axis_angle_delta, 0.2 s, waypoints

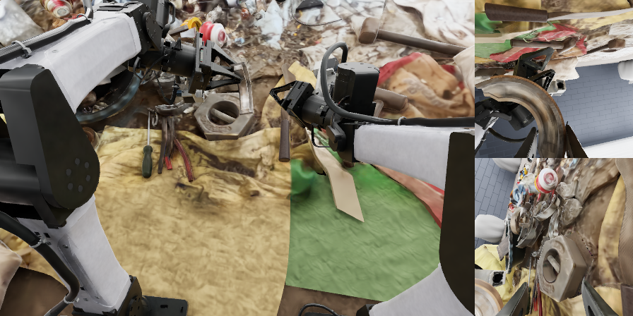R 459 -56 137, 66 65 -38, 10 -57 -81, 51. L 444 45 220, 16 -90 -41, 99 12 11, 26. Camera 50 -8 570, 49 8 -87, 8 -100 -4

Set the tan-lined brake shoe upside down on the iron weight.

right position: -3.8 1.1 2.6; rotation: 0.83 -0.17 0.53 13.4; gripper: 5.2
left position: -0.4 -0.1 1.4; rotation: -0.86 -0.42 -0.27 1.5; gripper: 0.0
